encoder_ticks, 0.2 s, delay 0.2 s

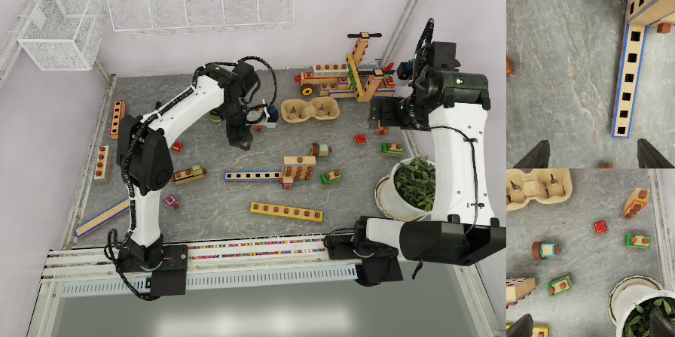R joints -9 68 86 -80 0 -2, 249 -346 283, 44 -7 -90, -13 -99 1, 92. L joints -38 117 108 -74 11 49, 314 17 145, -3 -23 -97, -100 -4 4, 66. Camera -163 7 844, 47 -1 -88, -6 -100 -2
1940,2827,3021,1137,2049,2027,92,1620,3376,3279,1211,2176,2605,66

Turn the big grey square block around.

1940,2827,3021,1137,2049,2027,92,1528,3416,3360,1194,2156,2541,67
